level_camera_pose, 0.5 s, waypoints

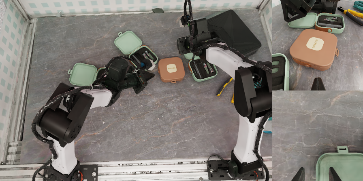R 190 829 558, -19 77 61, 96 0 29, 35. L 47 823 393, 82 42 39, 43 -1 -90, 0. Camera 880, -2 93 37, 100 2 0
R548707389481577561596500529035 L512706348582542539543499410000

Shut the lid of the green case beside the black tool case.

R548715388482578559596500528035
